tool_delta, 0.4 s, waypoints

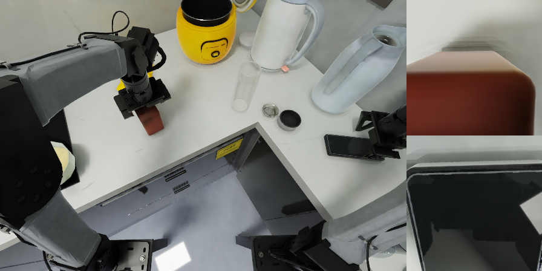R 491 513 242, -1 100 0, -17 0 -98, 92. L -171 472 343, -12 97 22, 86 -1 51, 92. Camera 549, 1 89 46, 100 -1 0

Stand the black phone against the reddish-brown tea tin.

R497506522498499497500 L497495506503498500500
